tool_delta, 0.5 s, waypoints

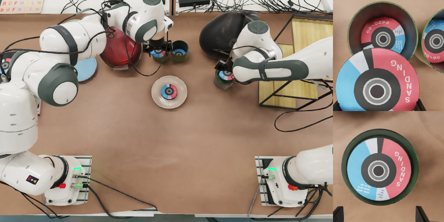R 293 904 489, -2 100 0, 91 2 -40, 89. L -57 910 625, 3 100 1, 100 -3 1, 88. Camera 1038, -2 95 32, 100 2 0

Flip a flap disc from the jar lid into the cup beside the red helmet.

R511496515500501500500 L503507513503500499484
